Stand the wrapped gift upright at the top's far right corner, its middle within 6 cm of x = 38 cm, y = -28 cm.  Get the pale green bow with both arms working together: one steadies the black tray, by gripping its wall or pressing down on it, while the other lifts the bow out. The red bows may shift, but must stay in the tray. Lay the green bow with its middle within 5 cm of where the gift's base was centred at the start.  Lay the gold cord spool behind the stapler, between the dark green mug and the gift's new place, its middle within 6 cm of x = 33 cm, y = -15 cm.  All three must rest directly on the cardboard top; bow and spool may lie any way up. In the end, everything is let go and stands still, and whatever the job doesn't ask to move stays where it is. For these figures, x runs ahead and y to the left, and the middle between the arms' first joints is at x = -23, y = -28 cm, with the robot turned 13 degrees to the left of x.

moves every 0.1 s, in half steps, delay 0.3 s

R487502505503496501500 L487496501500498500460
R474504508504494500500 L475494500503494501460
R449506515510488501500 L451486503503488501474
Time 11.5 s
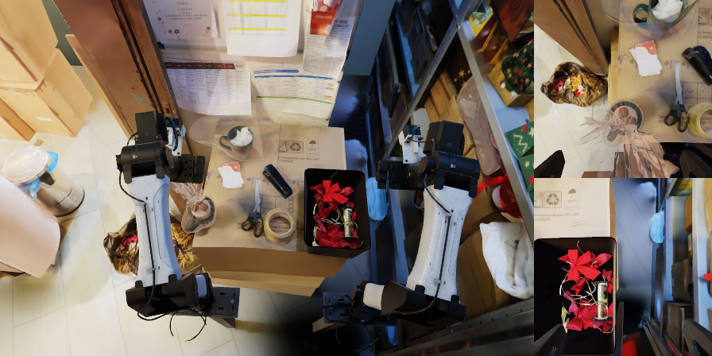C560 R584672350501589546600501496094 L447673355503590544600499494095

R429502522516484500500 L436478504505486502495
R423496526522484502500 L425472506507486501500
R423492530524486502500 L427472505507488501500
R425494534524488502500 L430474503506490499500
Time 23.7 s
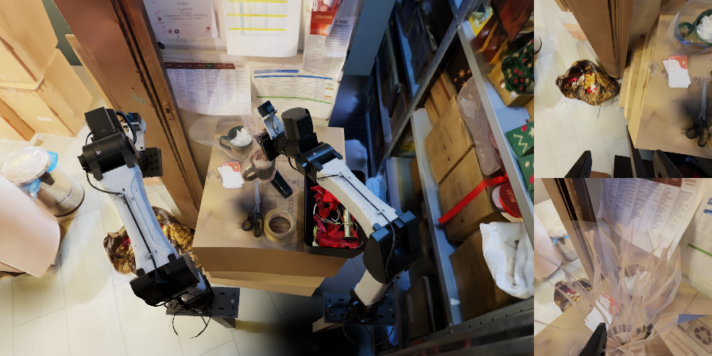C560 R497678390442549564575502566030 L428670357496589546600500509051

R563404542526502513490 L578510483494508501500
R563416547523502512490 L578510483494506501500
R562430548519502510490 L578512483492506502500
R562436548518502508490 L576512480492504502500
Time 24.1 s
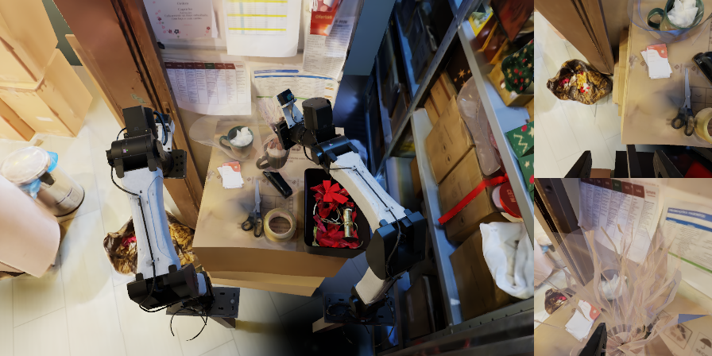C560 R509673398445546569579502561030 L443672357500590543600500498051

R561434546518502508490 L573514479492502502500
R561432546520502507490 L571518476491500500500
R562430548521502509490 L569520475489498501500
R561436546523502508490 L569520475490496503500
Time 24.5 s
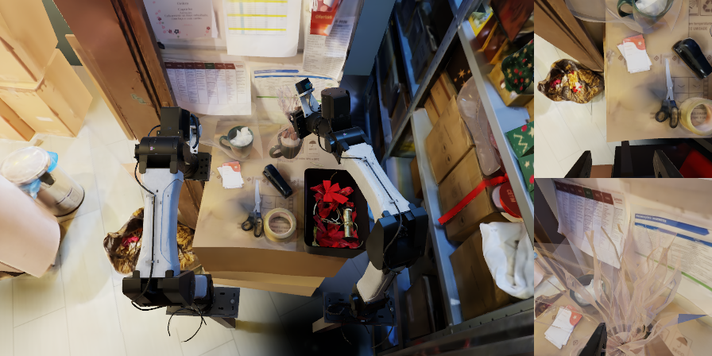C560 R521673407449546572582503557030 L458675356504592539599500489051

R562444545522502506490 L569522475490494503500
R560456544522502506490 L566530474487492505500
R556460546522502506490 L562534476487490505500
R551466545525502507490 L561534474487490505500
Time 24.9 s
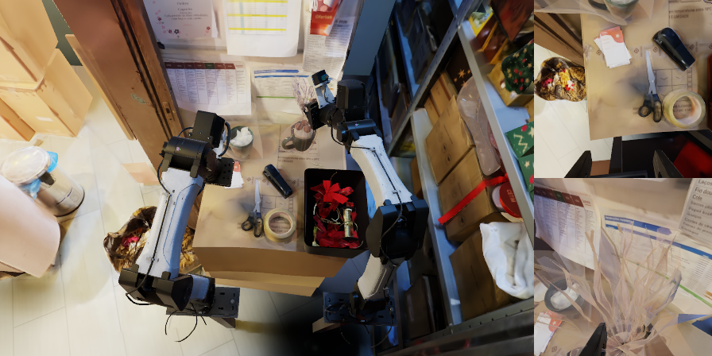C560 R532674415453546575586503552030 L471678353506593536599500484051

R546466545528500505490 L561534474487488505500
R544468544531500506490 L563532473488488507500
R543478543531500506490 L563534473488488507500
R542492541528500505490 L561532474488488507500
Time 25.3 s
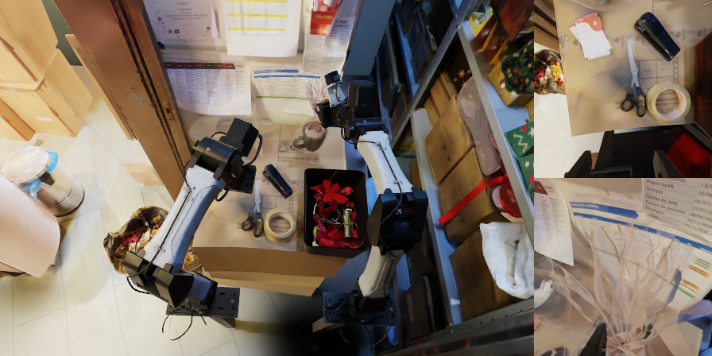C560 R542681421457549576588505547030 L484683350505595529599500483051

R541502539525500504490 L560530475490488506500
R527484528524498505490 L536516482494490506500
R520476523525496504490 L535510485496490505500
R513466518527494503490 L534506487498492504500
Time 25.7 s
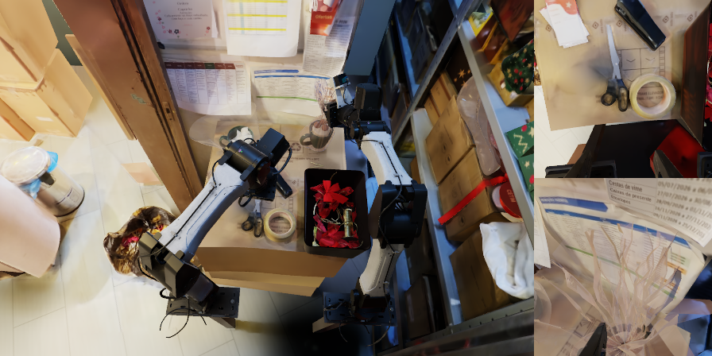C560 R550688427460546579590504543030 L496689346503597522599501484051

R511466519527494503490 L537506488498492504500
R509462516525494504490 L525504488498494504500
R507466512524494502490 L520500491499494503500
R505470509523494503490 L518496492
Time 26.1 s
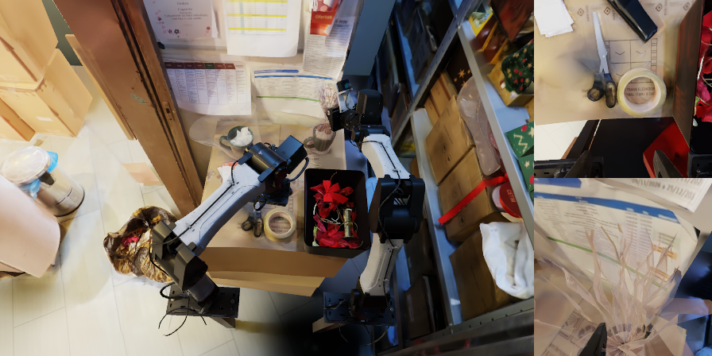C560 R553695430461547580591504542030 L504693344501598518599502486051

R505476509520496503490 L519498494499496503500
R507480508517496502490 L519498494
R508484507515496503490 L515498494
R508488507514496501490 L514498492499498503500
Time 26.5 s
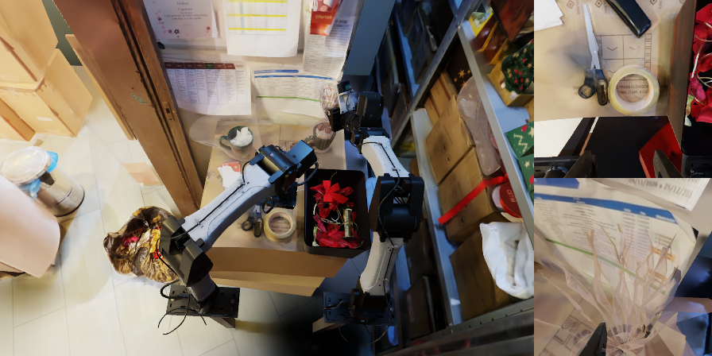C560 R554696431460543581590503543030 L508695342500599516599502487051

R507494505513498502490 L514496492
R509498504513498502490 L515496494498498504500
R509498504510498501490 L509496495
R509496504507498501490 L503494494
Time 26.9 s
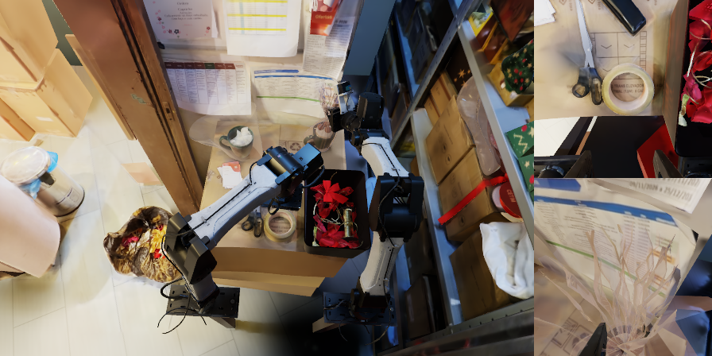C560 R554696431460541582590503543030 L511696342499599516599503488051

R511496503507500501490 L498492492
R511496503507500501490 L498490492
R511496503507500501490 L498490492
R511496503507500501490 L498490492
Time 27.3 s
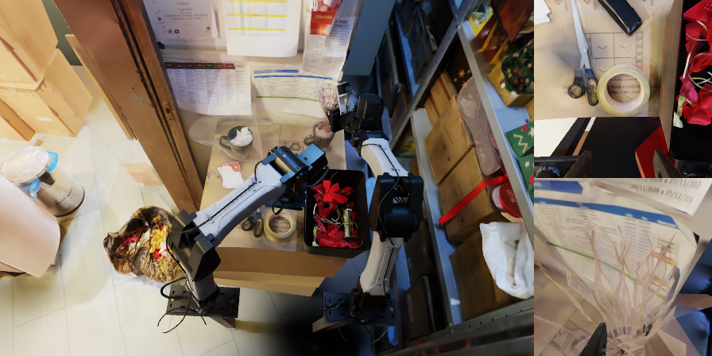C560 R553696431459539582590502544030 L513697342499599515599503488051

R510496501 L496494493
R508496502 L494498494
R508496502 L494500497
R505496502
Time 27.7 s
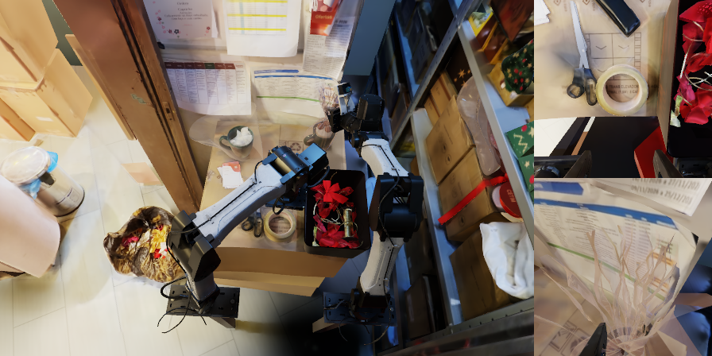C560 R554696431458538583590502544030 L513696342500599516599502488051

R504496500
R503496501
hold
hold
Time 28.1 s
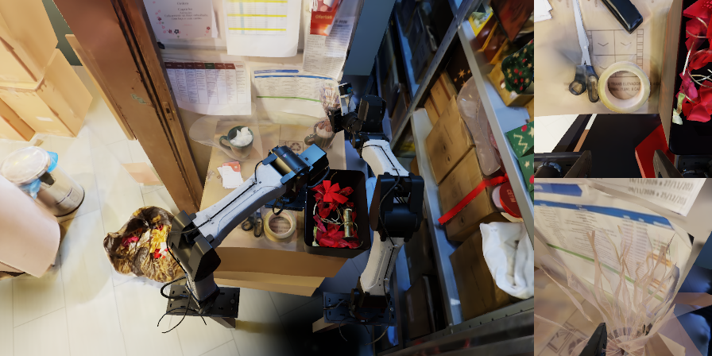C560 R554696432458537583590501545030 L512696341498599514599503489051

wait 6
R500496500500500500540
R500498500500500500540
R499498498500500500535
R495504496496498500505
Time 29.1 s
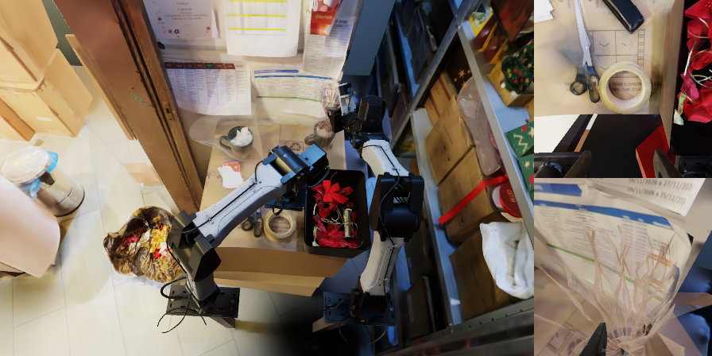C560 R554696432458537583590501545033 L512696341498599515599504489051

R493508495494498501500
R493508495494498501500
R493508495494498501500
R494506494494498501500
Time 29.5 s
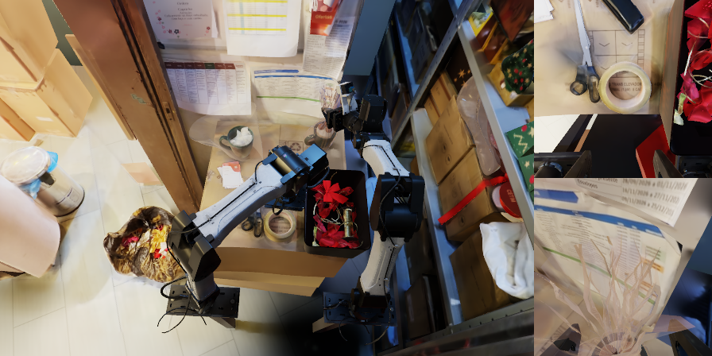C560 R556695433460535585590499543071 L512696341498599515599504489051

R501498486
R508492474
R517478453
R528468431
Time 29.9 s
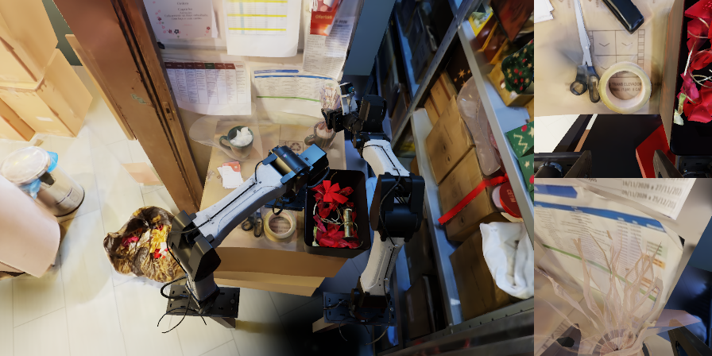C560 R556696432460537584590500543071 L512696341498599515599504489051

R534466418498500501500
R535470416494500501500
R529490414481502499500
R526508412471504498500
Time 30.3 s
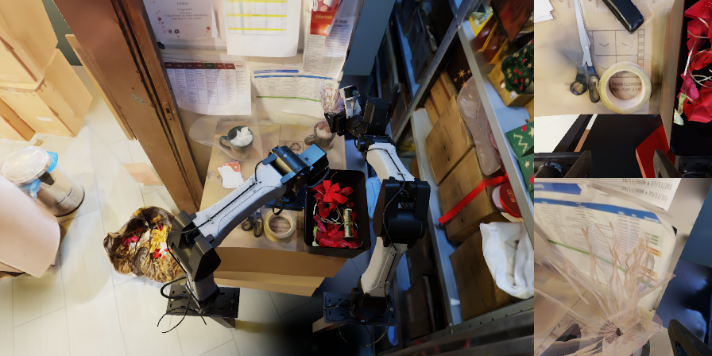C560 R559694426460538583590501543071 L512696341498599515599504489051

R524528408460508498500
R525544406450512496500
R526556405442516496500
R531558404440518495500
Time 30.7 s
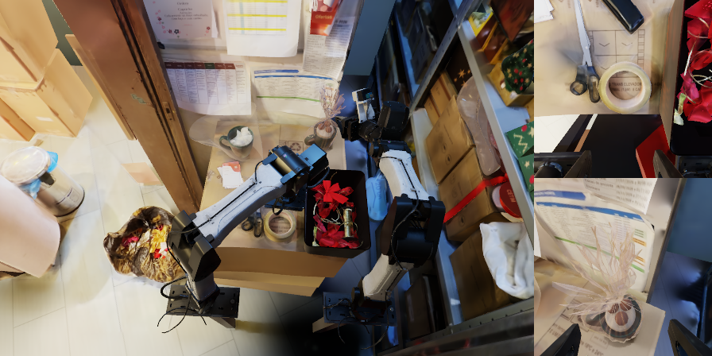C560 R564687414462542583591502540071 L512696341498599515599504489051

R532548406441518494500 L512502498
R534538407443518493500 L525506495
R533534405443518493500 L550514490498500504500
R533536401443518493500 L565520489496498505500
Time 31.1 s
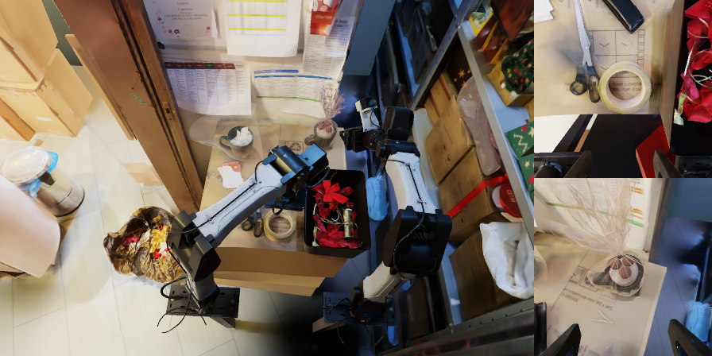C560 R568693402468562572594510533071 L512696341498599515599504489051

R531542400441520494500 L573524486494496506500
R531548400440520495500 L568526482492494507500
R529552405440520495500 L563528481492494507500
R529562413440520495500 L562530479492494507500
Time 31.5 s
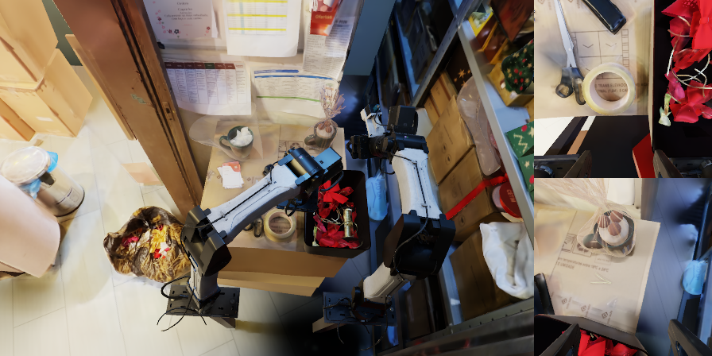C560 R572696391476579556597514522071 L522698340498599514599504486051

R527582418436522497500 L553544479492492507500
R525596423434522496500 L545554479492492507500
R521596435442520496500 L531562482492494507500
R516584447454516496500 L525558488495494503500
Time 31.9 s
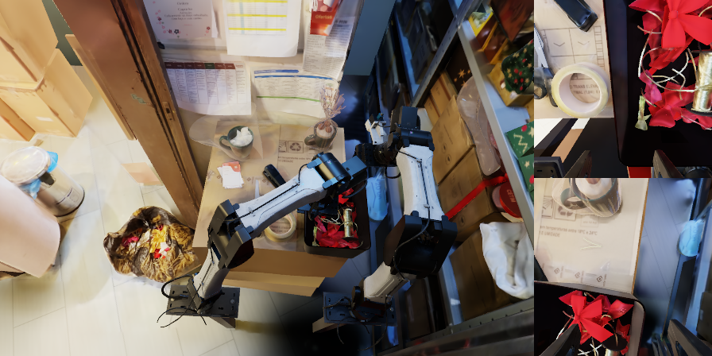C560 R576700380483591538598514511071 L535703339496599513599506486051

R512570456464514497500 L517554490496494500500
R507556464472510500500 L508540491496496500500
R503558469477508499500 L506540490494496501500
R500556472479506500500 L506538490494498501500
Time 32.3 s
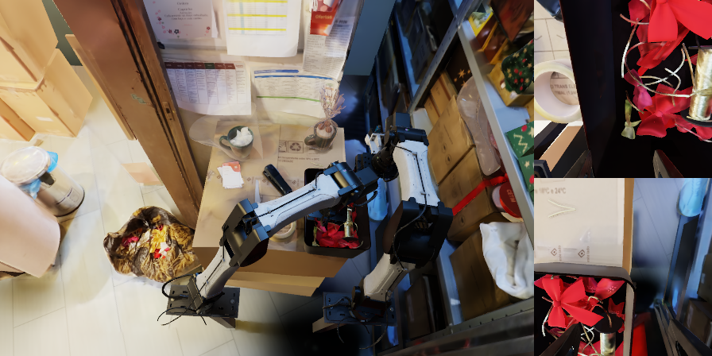C560 R579711373487598518599513500071 L540711337493599511599509487051

R499556478482504501500 L502540487495498503500
R497552483487504501500 L502540487493498504500
R498550485487504501500 L502536487495498503500
R497548483487504501500 L500534488494496501500
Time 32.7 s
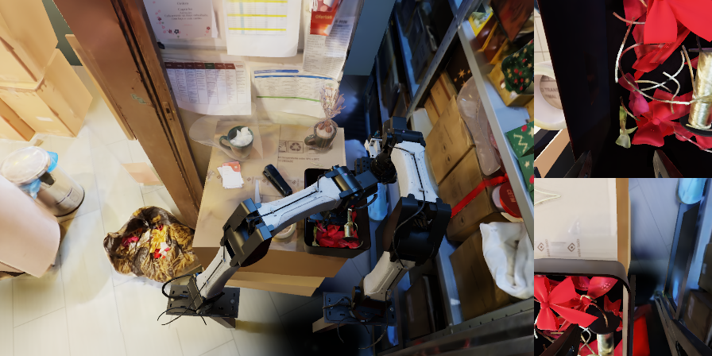C560 R580715371488598513599512497071 L542715337493599511599508488051

R498546485489502501500 L498534488493496504500
R497546483489502501500 L499530487493498504500
R497542483487502501500 L499524489495498503500
R497534486489502501500 L498522488495498503500
